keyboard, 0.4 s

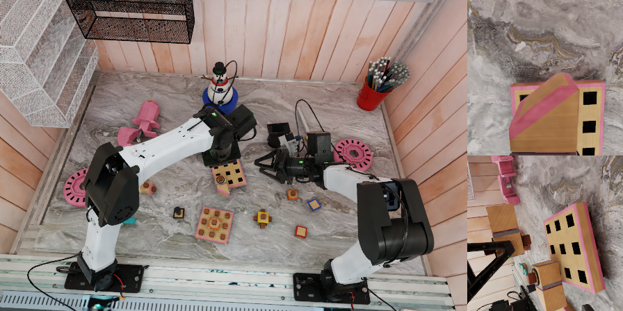R 96 758 403, -88 41 24, 40 91 -10, 43. L -24 752 423, -1 97 25, 97 -6 24, 31. Camera 853, 2 86 50, 100 -2 0

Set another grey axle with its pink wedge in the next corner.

R> f1 s1 L> f1 x13
